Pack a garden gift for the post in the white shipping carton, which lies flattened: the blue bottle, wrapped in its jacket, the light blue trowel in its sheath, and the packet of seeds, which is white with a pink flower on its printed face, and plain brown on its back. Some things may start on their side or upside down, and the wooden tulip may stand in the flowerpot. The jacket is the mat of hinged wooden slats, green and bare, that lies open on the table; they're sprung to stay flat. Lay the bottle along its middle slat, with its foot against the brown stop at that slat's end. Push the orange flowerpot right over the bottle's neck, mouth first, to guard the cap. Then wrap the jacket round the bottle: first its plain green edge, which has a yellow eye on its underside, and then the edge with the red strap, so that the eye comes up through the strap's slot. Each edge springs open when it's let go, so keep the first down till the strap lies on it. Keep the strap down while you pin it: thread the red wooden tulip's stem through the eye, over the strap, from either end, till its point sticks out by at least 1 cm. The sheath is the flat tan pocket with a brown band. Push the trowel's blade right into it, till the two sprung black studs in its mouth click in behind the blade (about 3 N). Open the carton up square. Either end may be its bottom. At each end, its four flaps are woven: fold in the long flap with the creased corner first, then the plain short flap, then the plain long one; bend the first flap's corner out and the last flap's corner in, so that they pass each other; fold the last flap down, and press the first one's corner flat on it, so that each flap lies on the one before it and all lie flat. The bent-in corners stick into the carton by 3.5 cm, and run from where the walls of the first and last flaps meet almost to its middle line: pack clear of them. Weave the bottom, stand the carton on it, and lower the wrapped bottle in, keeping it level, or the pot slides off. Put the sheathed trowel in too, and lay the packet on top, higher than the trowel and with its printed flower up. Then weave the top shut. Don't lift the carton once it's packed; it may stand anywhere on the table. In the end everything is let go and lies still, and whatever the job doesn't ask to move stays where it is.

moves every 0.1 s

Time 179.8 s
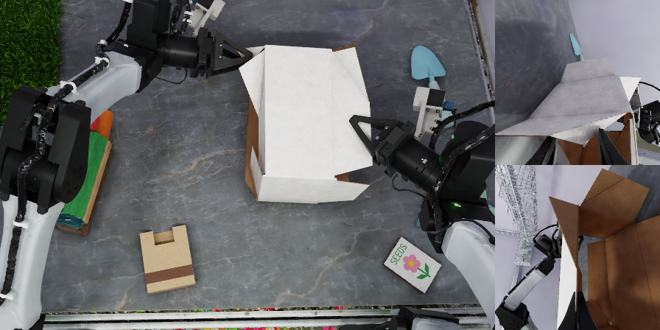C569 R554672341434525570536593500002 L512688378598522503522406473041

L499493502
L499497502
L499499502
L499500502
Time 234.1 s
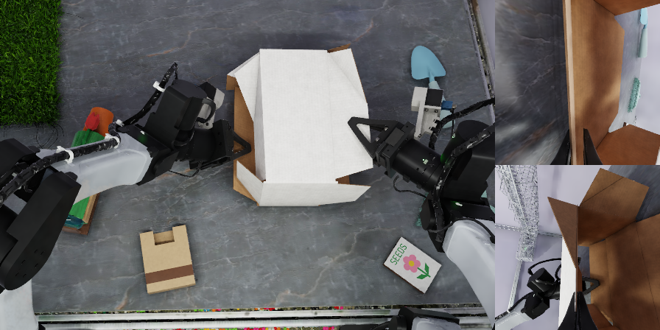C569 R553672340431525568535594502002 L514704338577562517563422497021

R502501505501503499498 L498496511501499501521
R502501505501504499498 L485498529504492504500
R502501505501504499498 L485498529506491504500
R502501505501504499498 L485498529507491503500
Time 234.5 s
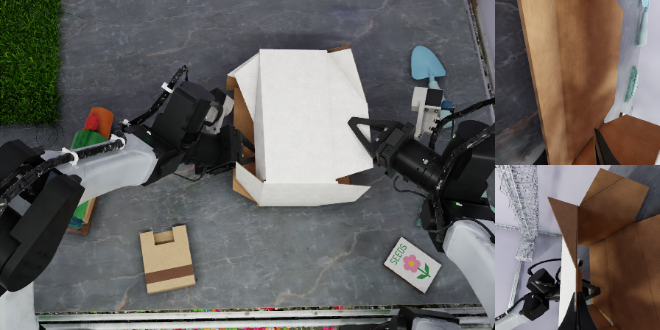C569 R553672340431525568535594502002 L515704336578562512563422498032

R502501505501504499498 L477492528507491503500
R502501505501504499498 L470486527507491503500
R503501505501504499498 L463480525507491503500
R503501505501503499498 L457475525508490504500
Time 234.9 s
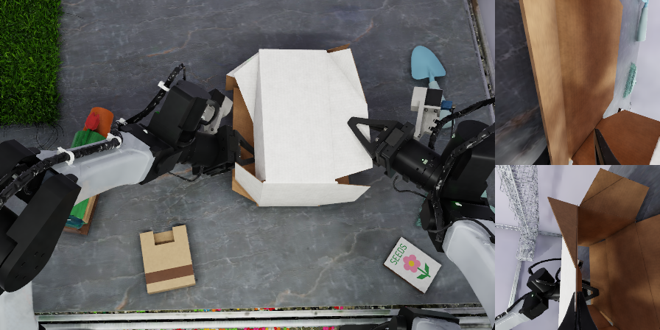C569 R553672340430524568535594502002 L514703334579561509561421498032

R503501505500504499498 L453471524509489505500
R503502505500504499498 L452470525510489505500
R503502505500504499498 L460477527510489505500
R503502504500503499498 L467486528509489506500
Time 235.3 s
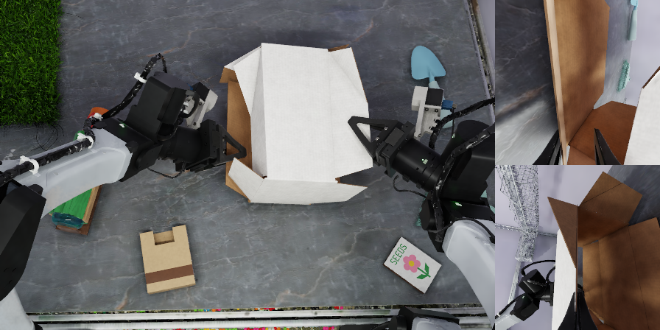C569 R553672340431524568535593502002 L507696334580560509560420497032

R502502504500503499498 L472493528508489506500
R502502503 L473495529508488506500
R502502503 L474495530508488507500
R502502503 L474496530509487507500
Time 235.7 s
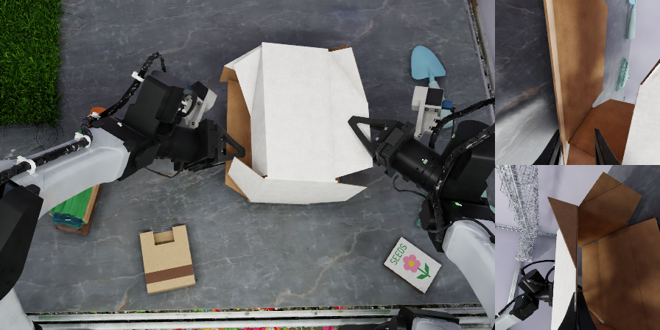C569 R553672340431524568536593502002 L507695333580560508560420497032

R502502503 L474495530509487507500
R502502503 L474495531509487507500
R502502503 L474496530509487507500
R502502503 L474495531509487507500
R502502503 L474495531509487507500
R502502503 L474495531509487507500
R502502503 L474495531509487507500
R502502503 L500500500500500500500
R502502503 L500500500
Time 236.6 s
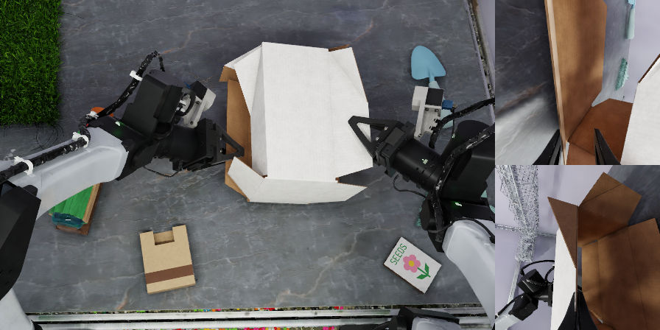C569 R553672340431524568536593502002 L507695333580559508560420497032

R502502503 L500502501
R502502503 L499502503
R502502503 L499502503
R502502503 L499502503
R502502503 L499502503
R502502503 L499502503
R502502503 L499502503
R502502503 L499502503
R502502503 L499502503
R502502503 L499502503
R502502503 L499502503
R502502503 L499502503
R502502503 L499502503
R502502503 L500502503
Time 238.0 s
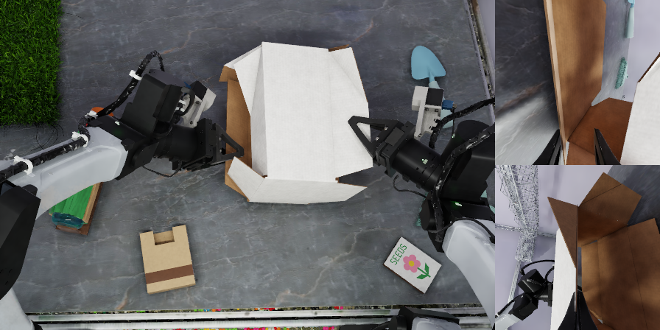C569 R553672340431524568536593502002 L507695333580559508559420497032

R502502503 L500502503
R502502503 L499502503
R502502503 L500502502
R502502503 L500502502
R502502503 L500502502
R502502503 L493500504
R502502503 L486498505
R502502503 L480496505
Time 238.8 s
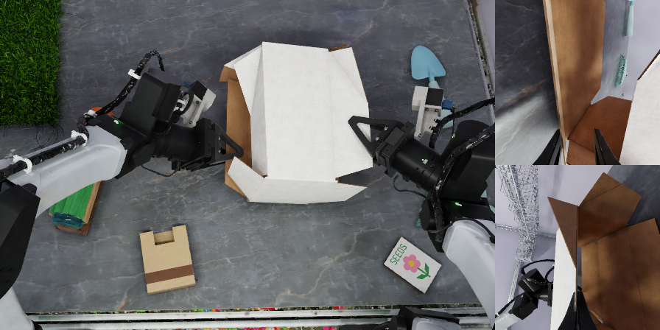C569 R553672340431525568536593502002 L506694333581558506559419496032

R502502503 L476495506
R502501503 L474495508502497503500
R501502503 L474495507503496504500
R501501503 L477494506503496505500
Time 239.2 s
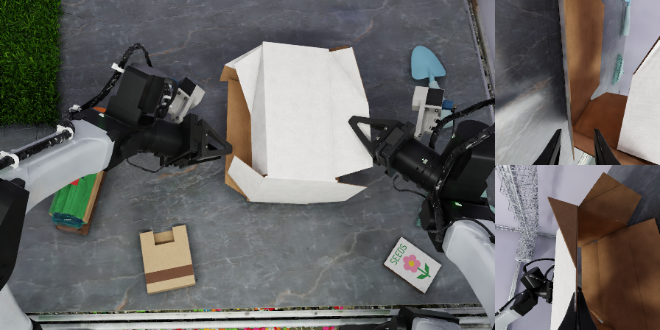C569 R553672340432525569536593502002 L501693334583556504556417497032

R501501503 L482496505503496505500
R501501502 L483499505502496505500
R501501502 L482500506502496505500
R501501502 L481499506503496505500
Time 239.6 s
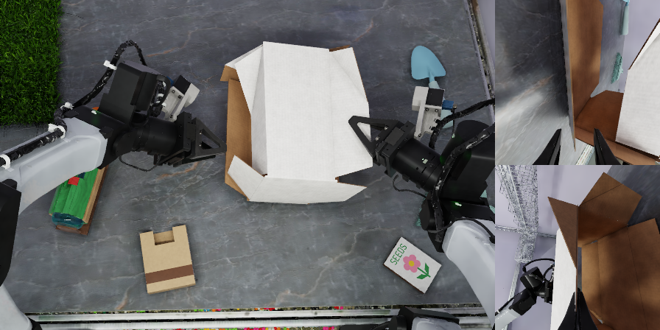C569 R553672340432525569536593502002 L499692334583556504556417497032

R501501502 L480498507503495505500
R501501502 L482497506503496505500
R501501502 L485498505503496505500
R501501502 L487500505502496505500
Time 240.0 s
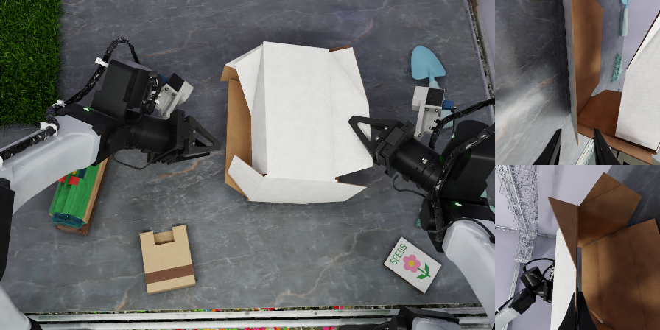C569 R553672340432525569536593502002 L497691334583556504556417496032

R501501502 L489500505502496505500
R501501502 L489500505502495505500
R501501502 L489500506503495505500
R501501502 L489501506503495506500
R501501502 L489501505503495506500
R501501502 L489500506503495506500
R501501502 L489501506502495506500
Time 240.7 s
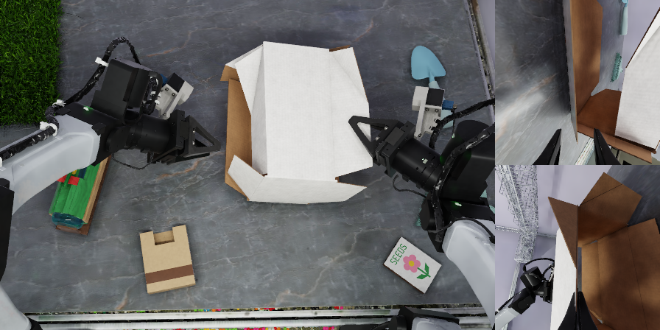C569 R553672340432525569536593501002 L497691334583556503556417496032

R501501502 L489501506502495505500
R501501502 L489501506503495505500
R501501502 L489501506503495505500
R501501502 L489501506503495505500
R501501502 L489501506503495505500
R501501502 L489501506503495505500
R501501502 L489501506503495505500
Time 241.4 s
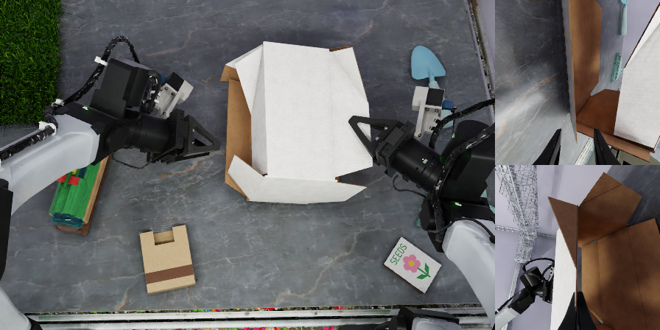C569 R553672340432525569536593501002 L496691334583556504556417496032

R501501502 L490502505502495506500
R501501502 L491505503501496505500
R501501502 L494508501500497505500
R501501502 L495509500499498504500
